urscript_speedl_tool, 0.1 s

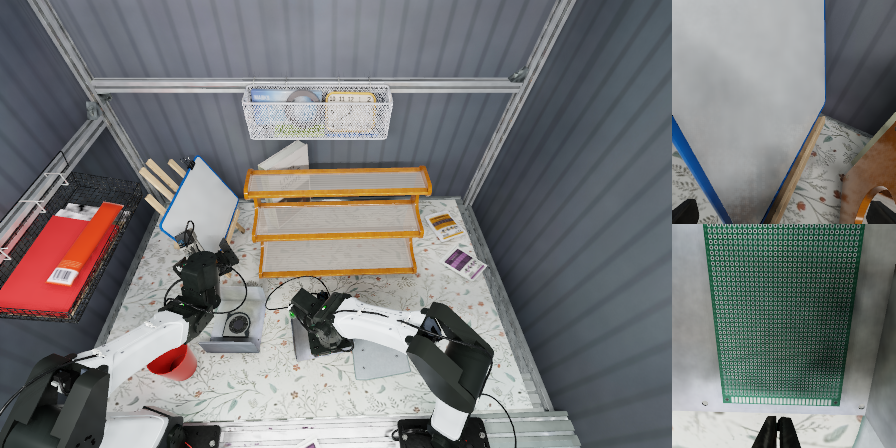R -7 842 284, -3 99 11, 98 1 21, 4. L -329 689 477, -32 28 91, 90 -21 38, 92. Camera 880, 1 77 64, 100 -1 0

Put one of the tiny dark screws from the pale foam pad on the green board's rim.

speedl(in_tool([0.002, 0.002, 0.035, 0.00, 0.00, 0.00]), a=5) # right
rq_move(255) # right
speedl(in_tool([0.000, 0.000, 0.000, 0.00, 0.00, 0.00]), a=5) # left
rq_move(0) # left
